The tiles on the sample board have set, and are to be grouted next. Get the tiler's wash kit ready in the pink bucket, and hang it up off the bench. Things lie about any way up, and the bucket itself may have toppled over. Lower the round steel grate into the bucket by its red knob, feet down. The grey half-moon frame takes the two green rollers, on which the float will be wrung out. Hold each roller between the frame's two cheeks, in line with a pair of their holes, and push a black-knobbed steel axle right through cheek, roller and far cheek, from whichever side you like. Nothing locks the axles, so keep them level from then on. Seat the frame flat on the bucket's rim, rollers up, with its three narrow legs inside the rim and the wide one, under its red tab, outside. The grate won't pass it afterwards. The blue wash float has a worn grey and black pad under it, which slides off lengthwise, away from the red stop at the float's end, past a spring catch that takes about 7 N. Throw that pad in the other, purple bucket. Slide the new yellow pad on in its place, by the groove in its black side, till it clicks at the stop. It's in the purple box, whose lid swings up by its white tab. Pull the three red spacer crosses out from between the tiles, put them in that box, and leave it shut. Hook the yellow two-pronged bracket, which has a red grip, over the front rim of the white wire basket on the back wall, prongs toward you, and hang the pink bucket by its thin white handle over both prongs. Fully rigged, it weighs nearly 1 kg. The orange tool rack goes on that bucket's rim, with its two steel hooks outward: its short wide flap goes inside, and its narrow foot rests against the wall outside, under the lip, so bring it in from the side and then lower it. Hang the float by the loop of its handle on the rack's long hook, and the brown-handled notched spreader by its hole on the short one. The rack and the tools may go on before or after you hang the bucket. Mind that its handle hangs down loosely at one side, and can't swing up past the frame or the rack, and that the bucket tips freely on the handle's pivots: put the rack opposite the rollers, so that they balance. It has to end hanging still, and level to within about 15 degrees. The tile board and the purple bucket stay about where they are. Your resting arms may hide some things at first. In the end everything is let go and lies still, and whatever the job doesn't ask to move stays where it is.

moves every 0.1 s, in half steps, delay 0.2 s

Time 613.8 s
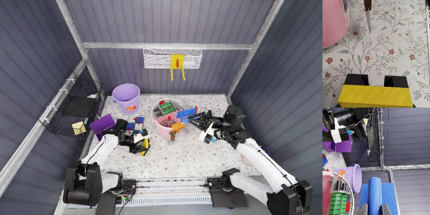C550 R534634345401503515499400508016 L480692336576564511523489403056

L539496505522518456490
L535494504521518460490
L533500500515518461490
L527498498513516467490
L525496494513514470490
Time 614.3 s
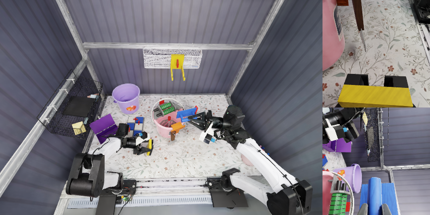C550 R534634345401503515499400508016 L486695337589544509513495401056

L523496493513516470490
L521500489511514470490
L519500489508514473490
L515496487506512477490
L513492490505512481490
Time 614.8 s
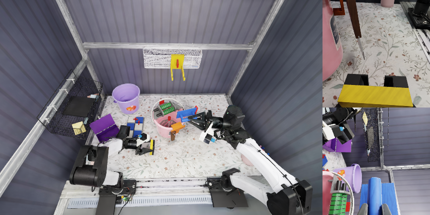C550 R534634345401503515499400508016 L488697337593535507508499400056

L513494487502510484490
L511496486501508486490
L510496487501508486490
L508496486498508486490
L508496486497508488490
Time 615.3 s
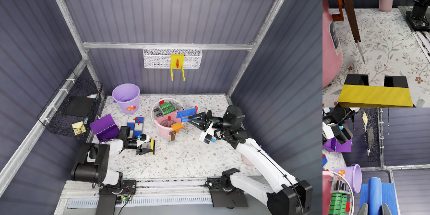C550 R534634345401503515499400508016 L489696337595531507507502400056

L508498486497508488490
L508498486496508489490
L508498486496506489490
L508496486499506489490
L508496486499506489490
L507496485499508489490
L508496486497508490490
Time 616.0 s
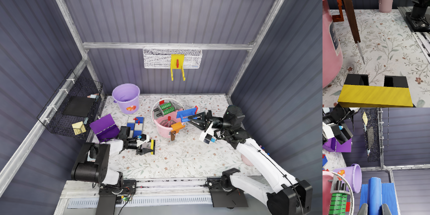C550 R534634345401503515499400508016 L489697337595530507507502400056

L508496486497508490490
L507496488499508489490
L507494488499508489490
L507494488499508489490
L507494488499506489490
